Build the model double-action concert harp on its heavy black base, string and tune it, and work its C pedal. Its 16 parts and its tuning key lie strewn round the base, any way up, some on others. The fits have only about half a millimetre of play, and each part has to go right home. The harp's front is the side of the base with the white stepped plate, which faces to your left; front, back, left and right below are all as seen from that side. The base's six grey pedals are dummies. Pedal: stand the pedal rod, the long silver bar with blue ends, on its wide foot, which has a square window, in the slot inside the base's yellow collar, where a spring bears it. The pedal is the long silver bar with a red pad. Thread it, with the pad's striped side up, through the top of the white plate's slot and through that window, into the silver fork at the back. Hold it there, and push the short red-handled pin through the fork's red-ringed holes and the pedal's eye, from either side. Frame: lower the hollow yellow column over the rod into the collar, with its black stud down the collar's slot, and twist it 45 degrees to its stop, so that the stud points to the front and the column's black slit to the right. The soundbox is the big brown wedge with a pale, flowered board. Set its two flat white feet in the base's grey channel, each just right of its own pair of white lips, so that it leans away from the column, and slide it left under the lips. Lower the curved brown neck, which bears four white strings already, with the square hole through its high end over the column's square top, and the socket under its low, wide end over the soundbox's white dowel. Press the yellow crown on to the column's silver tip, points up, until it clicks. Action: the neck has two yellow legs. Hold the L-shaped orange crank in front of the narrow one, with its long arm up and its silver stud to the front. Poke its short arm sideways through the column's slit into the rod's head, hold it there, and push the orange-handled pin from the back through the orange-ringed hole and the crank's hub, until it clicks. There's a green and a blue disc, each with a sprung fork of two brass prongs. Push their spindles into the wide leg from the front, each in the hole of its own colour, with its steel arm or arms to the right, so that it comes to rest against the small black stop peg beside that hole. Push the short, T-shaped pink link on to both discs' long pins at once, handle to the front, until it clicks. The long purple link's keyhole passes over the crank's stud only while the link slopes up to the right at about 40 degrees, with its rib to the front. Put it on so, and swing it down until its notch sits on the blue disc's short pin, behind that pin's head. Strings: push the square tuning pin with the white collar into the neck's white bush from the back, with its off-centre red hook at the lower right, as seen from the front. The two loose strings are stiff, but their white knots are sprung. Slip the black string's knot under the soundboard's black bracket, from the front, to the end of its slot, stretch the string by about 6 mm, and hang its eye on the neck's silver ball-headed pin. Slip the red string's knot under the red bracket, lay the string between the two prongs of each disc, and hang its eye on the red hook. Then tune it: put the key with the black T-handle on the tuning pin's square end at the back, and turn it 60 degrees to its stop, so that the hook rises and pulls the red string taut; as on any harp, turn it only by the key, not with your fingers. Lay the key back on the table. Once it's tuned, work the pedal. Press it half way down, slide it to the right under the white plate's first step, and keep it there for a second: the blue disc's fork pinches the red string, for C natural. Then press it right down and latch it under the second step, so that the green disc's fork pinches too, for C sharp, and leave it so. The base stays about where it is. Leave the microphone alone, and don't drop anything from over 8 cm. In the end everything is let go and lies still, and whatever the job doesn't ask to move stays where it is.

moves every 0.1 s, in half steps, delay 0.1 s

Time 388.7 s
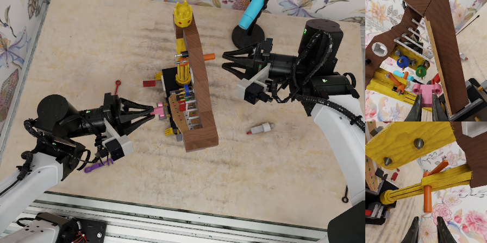C576 R525628318406521526493411546023 L485633288598504518507583445013

L508474503511496494490
L508480503507496495490
L506486501506498497490
L515490504
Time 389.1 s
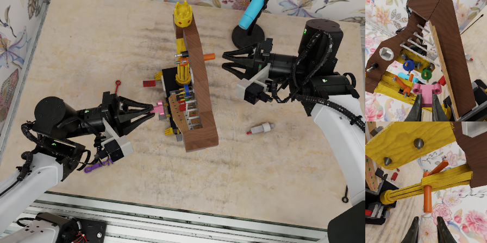C576 R525628318406521526493411546023 L485631288598501519509586449013

L525494505
L531494508
L534494512
L524496517
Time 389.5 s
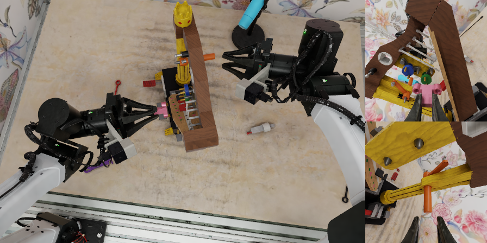C576 R525628318406521526493411546023 L488630287598501518508586450013

L522498517
L522498517
L524496517
L524496517
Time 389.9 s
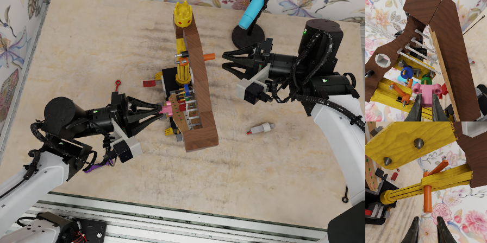C576 R525628318406521526493411546023 L491630288598501518509586450013

L524498517
L522498515
L518498514
L514496512
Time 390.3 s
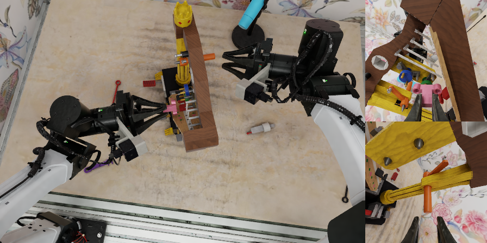C576 R525628318406521526493411546023 L493630289598501518509586450013

L512496513
L512498513
L511498511
L510498511
